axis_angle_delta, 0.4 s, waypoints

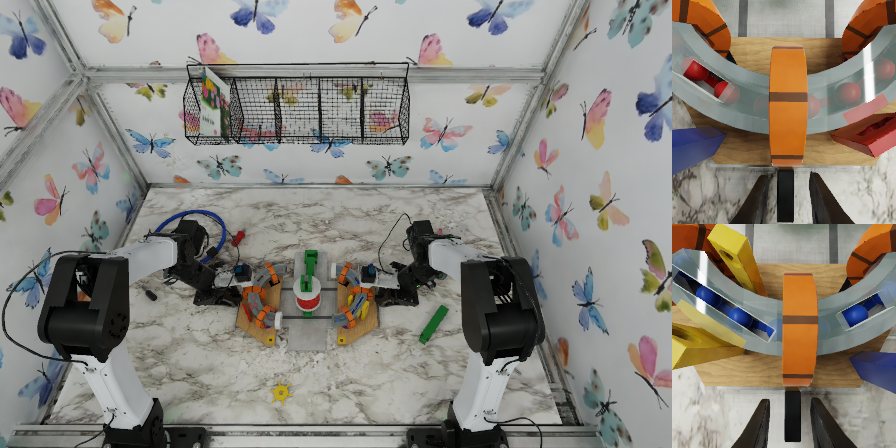R 322 -179 43, 0 50 -86, 100 1 0, 32. L 321 199 43, -1 -50 -87, -100 0 1, 31. Camera -122 -60 883, 63 0 -78, 0 -100 0

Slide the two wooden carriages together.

right position: 0.0 0.1 -0.1; rotation: -0.03 -0.39 -0.92 0.2; gripper: 3.2
left position: 0.2 0.1 0.0; rotation: 0.45 -0.89 -0.01 0.8; gripper: 3.1
